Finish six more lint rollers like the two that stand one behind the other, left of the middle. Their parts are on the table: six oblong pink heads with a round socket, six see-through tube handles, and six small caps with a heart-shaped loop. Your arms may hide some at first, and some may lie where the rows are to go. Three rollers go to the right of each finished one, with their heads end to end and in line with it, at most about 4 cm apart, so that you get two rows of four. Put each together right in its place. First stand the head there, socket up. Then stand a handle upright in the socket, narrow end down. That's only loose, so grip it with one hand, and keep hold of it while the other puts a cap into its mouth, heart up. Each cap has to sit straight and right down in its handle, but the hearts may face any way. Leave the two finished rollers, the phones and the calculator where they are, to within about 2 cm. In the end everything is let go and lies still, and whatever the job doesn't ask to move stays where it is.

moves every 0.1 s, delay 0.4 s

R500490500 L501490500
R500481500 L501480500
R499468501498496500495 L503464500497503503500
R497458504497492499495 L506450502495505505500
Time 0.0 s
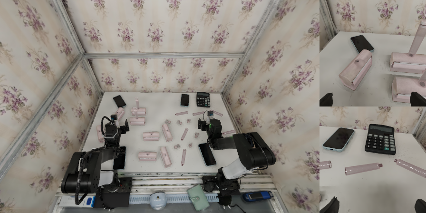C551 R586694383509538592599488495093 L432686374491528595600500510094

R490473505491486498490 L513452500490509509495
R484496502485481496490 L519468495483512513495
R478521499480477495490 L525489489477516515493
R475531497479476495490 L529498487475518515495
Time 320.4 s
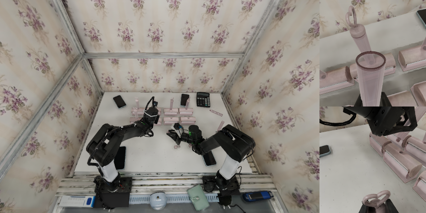C551 R514694356413527541544502590021 L489686392509550586596520478020

R495494501502500505500 L507500498
R495495501502500505500 L507500498
R496495501502499504500 L507500498
R497494501502500503500 L505501498
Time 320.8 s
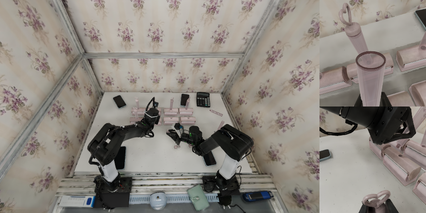C551 R514693356413524543544503590021 L490688392510549586596519478020

R498493501503500503500 L503501499
R498495501
R499498501
hold
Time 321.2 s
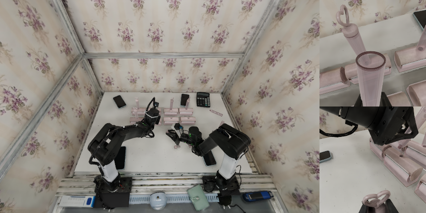C551 R513693356412522543544504589021 L492687392511549586596518477020

hold
hold
hold
L501503499
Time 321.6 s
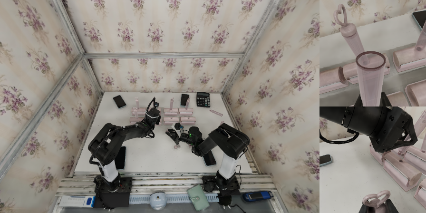C551 R513691357412518543544503590021 L492688392512549586596517477020

L502507499
L502510499
L501512500
L500510501
L500507501
L500505501
L500505501
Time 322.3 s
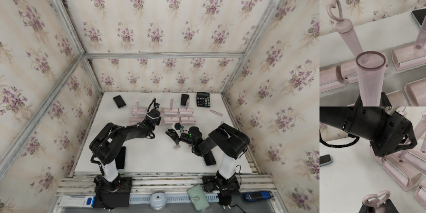C551 R513691356412518543544503590021 L493690391512549586596518477020

L500505500
L499505500
L499505499
L498505499
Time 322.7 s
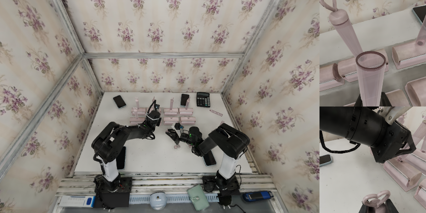C551 R513691356412518543544503590021 L493692391512549586596517477020

L499505499499500500500
L499504499500500499500
L499505500
L500504500500500499500
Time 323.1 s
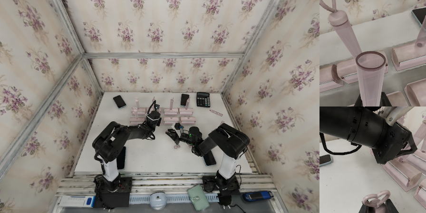C551 R513691356412518543544503590021 L493693392512548587596517477020

R499491504499499499500 L501504501500500499500
R497482508498498499500 L501502501501501499500
R494467511497497499500 L501503501
R491454512498495500500 L500503500
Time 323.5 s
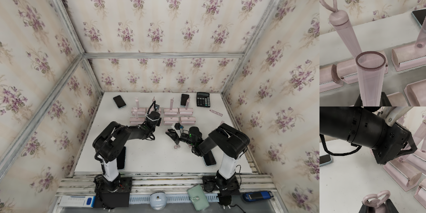C551 R513691356412519543544503590021 L493693392512547587596516478020

R494466507498496499500 L500503500
R496473507495495497500 L499503499502501499500
R497479506493495496500 L499503498504501497500
R493469511493494496500 L498503496507501494500
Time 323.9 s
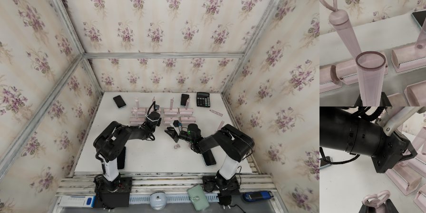C551 R510686359411520542543504590021 L493693392513546588596515478020

R491457513495493498500 L497503495509501493500
R495467508496494498500 L498503496507501495500
R495473508494493498500 L497503496508501494500
R493476509492492497500 L497504495509501493500
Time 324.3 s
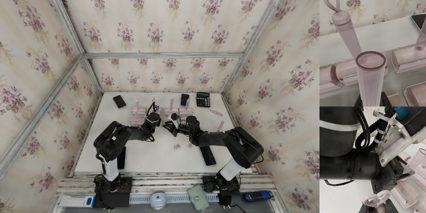C551 R507677363410523538540507591021 L493693392514542590597514479020

R489471515492491498500 L496503494512501492500
R487474518492491498500 L496503494512501491500
R490487517490491496500 L497502495510501492500
R491495515489491496500 L497502496509501494500
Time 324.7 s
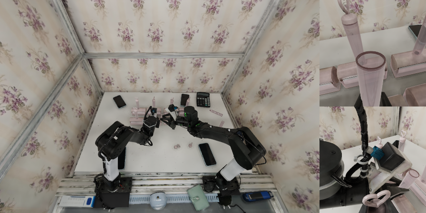C551 R503666368409525533536510593021 L492693391517532593598508480020

R490496516489491496500 L498502497505501497500
R488495516490490497500 L499502498
R485499515490489498500 L500502499
R483505512490488498500 L500502500
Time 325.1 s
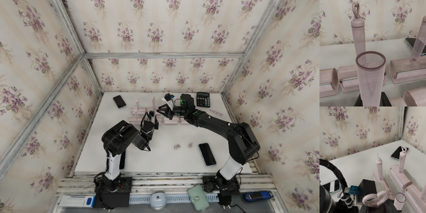C551 R497656376407527526530514594021 L491693389519517597598501480020

R487517508489489499500 L500502500
R491523505490490499500 L500502500
R498518500492492499500 L501502500
R503514500495494501500 L501502500
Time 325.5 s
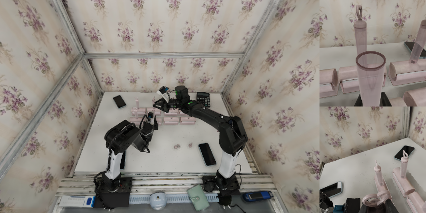C551 R491654384406531517523520595021 L491693388519513597598500480020

R506508500497495502500 L501502500
R508506501498496503500 L500502500
R508509503499496502500 L500502500
R508510502499497502500 L500502500
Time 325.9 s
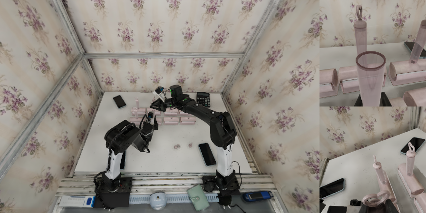C551 R486662387407535507518528594021 L491693388520513597598500480020

R508511502500497502500 L501502500
R508508500500497502500 L501502500
R508508500500497502500 L501502500
R508510501500497502500 L500502500
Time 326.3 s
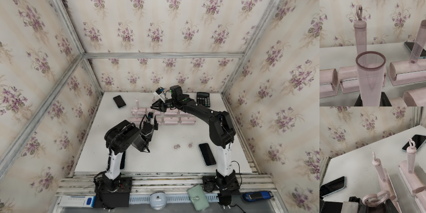C551 R487664387406535505516530594021 L491693388520513597598500480020

R508512501499497502500
R508511500499497502500
R507509499499497502500 L501502500
R506505498500497502500
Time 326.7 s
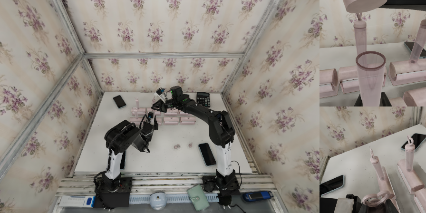C551 R488666388406535505516530594021 L491693388520513597598500480020

R505503498500497502500
R505503498499498502500
R505503498499498502500
R505502499
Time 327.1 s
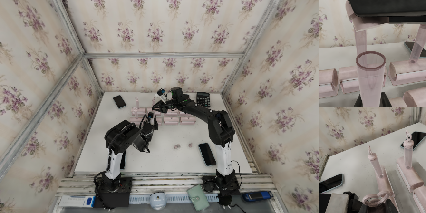C551 R489668389406535505516530594021 L491693388520513597598500480020

R503499500
hold
hold
hold
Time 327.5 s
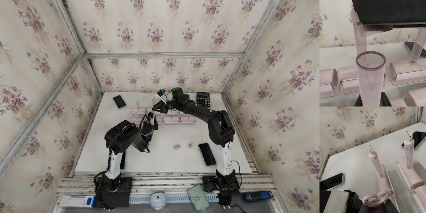C551 R489669388406534504515531594021 L491693388520513597598500480020

hold
hold
R499505500
R499508500
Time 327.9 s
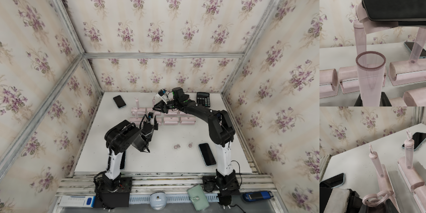C551 R490669388405533503513531594021 L491693388520513597598500480020

R499511500
R499512500
R499512500
R499511500
R499509501
R499508501
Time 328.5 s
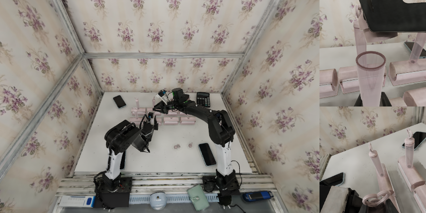C551 R490670388405533503513531594021 L491693388520513597598500480020

R499506501
R499505500
R499505500
R499505500
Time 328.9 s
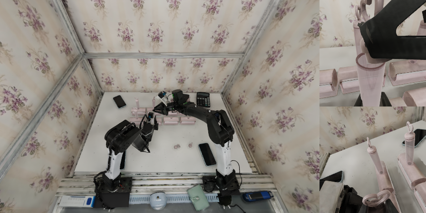C551 R490673388406533503513531594021 L491693388520513597598500480020

R499505501
R499505501
R499505501500500499500
R499505502
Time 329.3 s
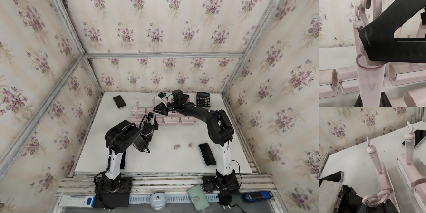C551 R490673388405532503513530594021 L491693388520513597598500480020

R499505503501501499500
R499505504
R499505505501501500500
R499505505502501500500
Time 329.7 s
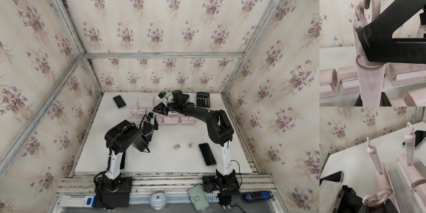C551 R490674388405532503512530595021 L491693388520513597598500480020

R499504505
R499504505502501500500
R500504504
R500502504
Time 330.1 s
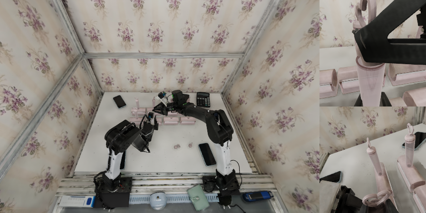C551 R490674389405530503512528595021 L491693389520513597598500480020

R500503503505502501500
R500503503507502503500
R501503502512502506500
R502503502514503507500
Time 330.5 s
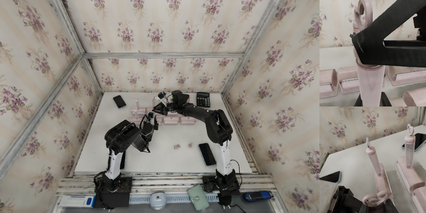C551 R489674389405530502511527596021 L491693389520513597598500480020

R502503502515503507500
R502502502514504506500
R502502502513504506500
R502502502512503506500
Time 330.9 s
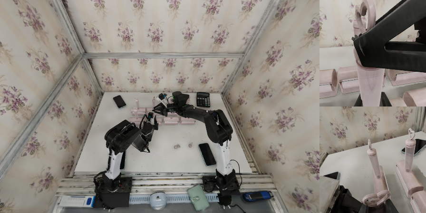C551 R489675389403524504508519598021 L491693389520513597598500480020

R502502503508503504500
R502503504504503502500
R501503503502503501500
R501504503
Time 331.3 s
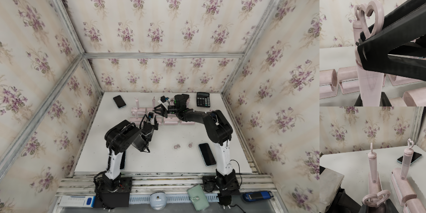C551 R490674388401516507508505600021 L491693389520513597598500480020

R501504503
R501504504499503499500
R501504503498502499500
R501504503498502499500
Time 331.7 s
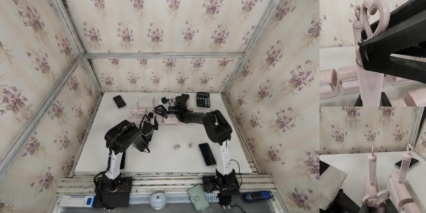C551 R490674388401512508508499600021 L491693389520513597598500480020

R501504503498502499500
R500504503
R500504502
R500503502
R501503502
R501503502
R501503502
R500503502
R500503501
R500503501
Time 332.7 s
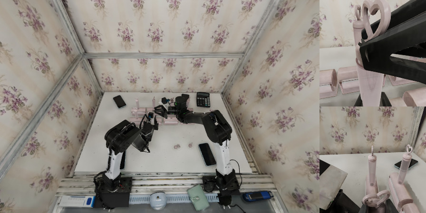C551 R490674388401511509509499600021 L491693389520513597598500480020

R501503502
R501503502
R500503501
R500503500
R500503501
R501503501
R500503501
R500503501
R500503501
R501503501
R500502501
R500503500
R500503500
R500502501 L500501500500500500540
R500503501 L500500500500500500540
R500503499 L501492501503500498540
R500503497 L504470505510500493519
R500503496499497499500 L504469506510500492511
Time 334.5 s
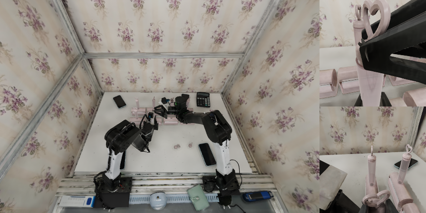C551 R490674388401511510510499600021 L491694388520515597598500480027

R500503495498497499500 L504469506510500492500
R500503494498497499500 L504469506510500492500
R499503494498497499500 L504470505509500493500
R499503494498497499500 L504473505508500493500
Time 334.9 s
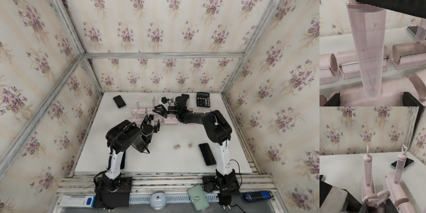C551 R490674389401511513512498599021 L490701387519524595598505479076

R500505494498497499500 L503479504507500495500
R500505494498497499500 L502488502504500497500
R500506494498497499500 L501485500504500497500
R500507494498496498500 L501478499504500496500
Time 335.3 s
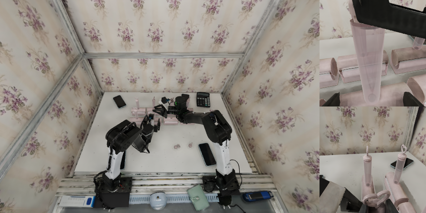C551 R490674390401511513513498599021 L490698388520519596598503479077

R500507493498496498500 L500474499505500496500
R499507493498496498500 L500475499505499496500
R499507493498496498500 L498488492
R499506492498496498500 L497493485501500499500
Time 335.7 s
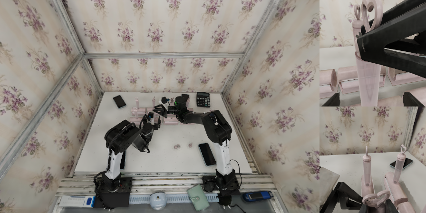C551 R490674390402511513513498599021 L491692389520512597598500479077

R499506492498495498500 L496493478
R499505492498495498500 L496494474500500500500
R500505492497495498530 L495496467498500500500
R500505491498495498530 L493497460497500501500
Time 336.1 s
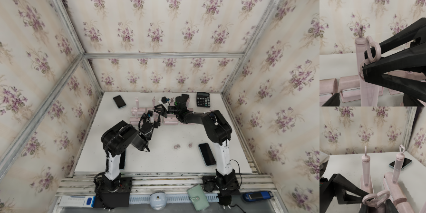C551 R490674390402511514514498599021 L491686388520508598598498480077

R499505491498495498519 L500502456494500502495
R498499489500493500500 L507511457490500504495
R497482489505492504500 L512520461488500507493
R496459489511491508500 L515529465486500509490
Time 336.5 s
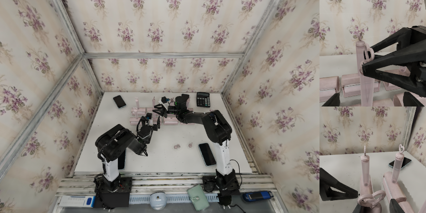C551 R490675391402513516515499599041 L490681380522506597597496478077

R497447488513491509500 L517535469486499511491
R497438487515491510500 L519537471486499511495
R497434487515491510500 L522533472488498510492
R498435486515491510500 L524527474489498509493
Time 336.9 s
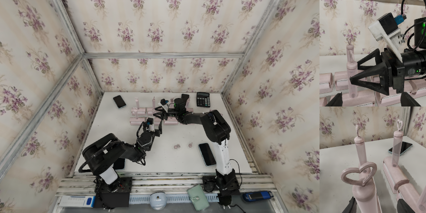C551 R491683391404521517519507598050 L496675367528505596596492473068

R498441486514491510500 L525525476491498509500
R499445487513492509500 L524530477491498510492
R499446487513492509500 L524535477491498511495
R500445487513492509500 L524537477491499512500
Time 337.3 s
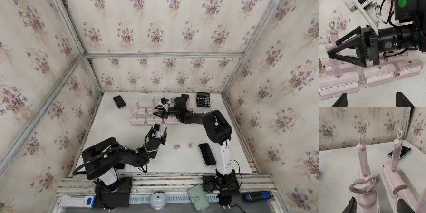C551 R491678391403519517518503598050 L506680356532515594595494469057

R502446487510495507500 L525537478492499512494
R504449487506497506500 L525536480494499512493
R506453488503499504500 L525537481494500512495
R511461489498502502500 L525538481495500512500
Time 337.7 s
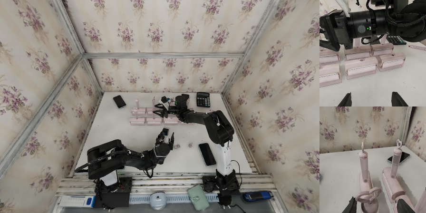C551 R491674390403516517518500598050 L517681348535520592594492466049

R515468490494504501500 L526537482495500512500
R517473491492505500500 L526537483496500512500
R523476493491507500500 L525540485496500512500
R527479494490508500500 L523543486497500512500
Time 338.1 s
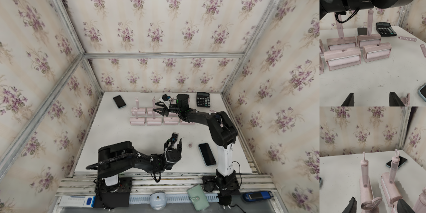C551 R492668390403515519519498598050 L528686342538525589593492463043

R527481493490508500500 L519543488497499512500
R532482493489510500500 L516547491497499512500
R537484492488511499500 L513550494498499511500
R529482493491508501500 L505544497499499511500
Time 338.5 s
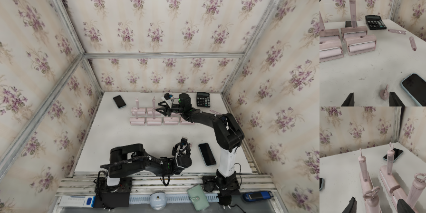C551 R498667389406523526529508595050 L542691336542529586591492459042

R530483494491508501500 L499542499499499510500
R532488493490509501500 L498537501499499508500
R527489491491507501500 L499530501499499506500
R530487492491509501496 L498527500499500507500
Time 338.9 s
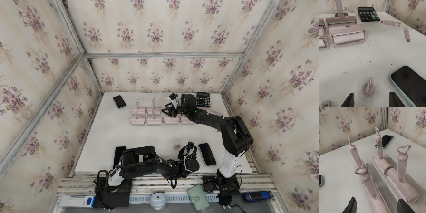C551 R509669388412533535543519588050 L550700333542532585590494457042

R532486492490509500500 L495522500499500507500
R526485492492507501500 L495519500499500507500
R530487493491509501500 L494520500499499507500
R532490492490510501500 L494520500499499507500
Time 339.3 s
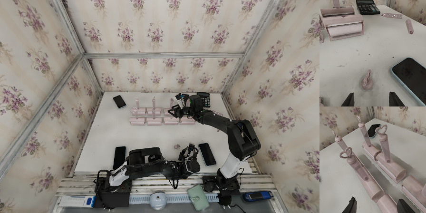C551 R518672388418541541553527580050 L552706333542533585590495457042

R525490492492507502500 L494519500499499507500
R528489492491509501500 L494514500500499506500
R530490492490510500500 L495508500500499504500
R523487493492508501500 L497503500
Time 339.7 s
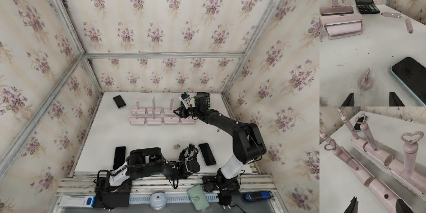C551 R530675388427551545566533568047 L552707333542534584590495457042

R527487494491509501500 L498501501
R529487495491510501500
R523482498494508502500
R526480500494510502500
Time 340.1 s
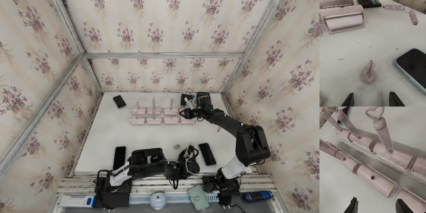C551 R541679386436562546576538554047 L551711333540537584590499457042

R527480500494510501500
R521478501496508502500
R525482501494510501495
R527486499492511501495
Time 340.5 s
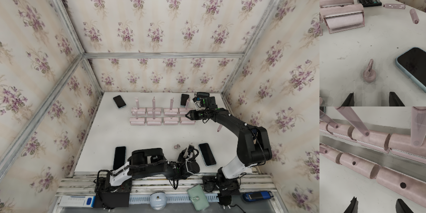C551 R552684384446572544584540538047 L551711333540537584590500457042

R522486500494509502500
R526492501492510501500
R528497500490511500500
R522496501492509501500
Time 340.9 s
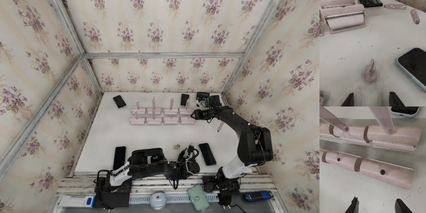C551 R562685384455579541589539524044 L550711333539537584591500458042

R526498500491511500500
R529499500490512500500
R523497503492510501500
R527499502491512501500
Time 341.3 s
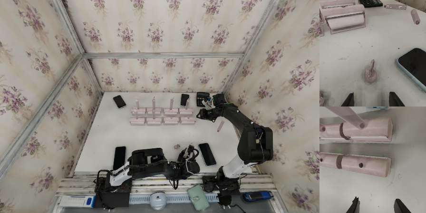C551 R571686383462584538592537510043 L550711333539537585591500458042

R528500500489513500500
R523498501492511501500
R527499501491512500500
R529502499489513500500
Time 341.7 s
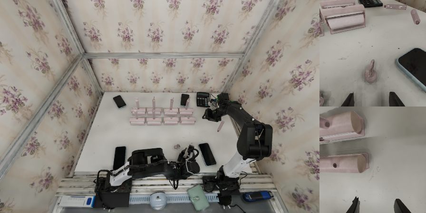C551 R584690382473591530595531492043 L550711333539537585591500458042

R523499501492511500500
R526503500490513500500
R528504498489514499500
R522501502492512500500
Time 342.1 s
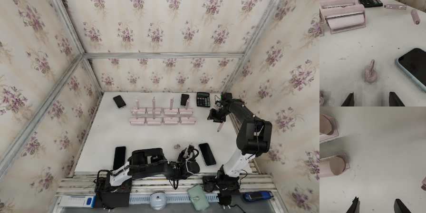C551 R594693381480596522594525477043 L550711333539537585591500458042

R523505500491513500500
R520505499491512500500
R518505502492511501500
R517506501492511501500
